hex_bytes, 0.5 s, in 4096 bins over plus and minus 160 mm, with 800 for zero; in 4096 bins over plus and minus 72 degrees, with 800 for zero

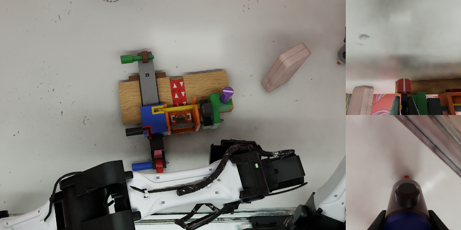R 465 774 427, -1 100 -1, 67 0 -74, 50. L 153 806 192, 0 81 59, -100 -1 1, 7. Camera 854, 4 95 31, 100 -4 0

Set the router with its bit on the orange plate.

800800800800800800ED18507FD86B800800800FE2
